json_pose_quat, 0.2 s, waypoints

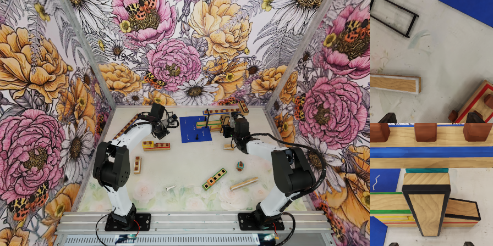R 476 -216 118, 86 10 -49, 11 -99 -1, 55. L 440 175 126, 49 -10 -86, -74 -57 -36, 59. Camera -124 54 866, 64 -1 -77, -1 -100 1
{"right": {"position": [0.476, -0.216, 0.118], "rotation": [0.031, -0.863, -0.044, -0.502], "gripper": 0.055}, "left": {"position": [0.440, 0.175, 0.126], "rotation": [0.074, -0.849, 0.458, -0.251], "gripper": 0.059}}

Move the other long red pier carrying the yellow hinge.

{"right": {"position": [0.471, -0.215, 0.117], "rotation": [0.029, -0.867, -0.044, -0.495], "gripper": 0.056}, "left": {"position": [0.403, 0.218, 0.094], "rotation": [0.051, -0.795, 0.596, -0.097], "gripper": 0.058}}
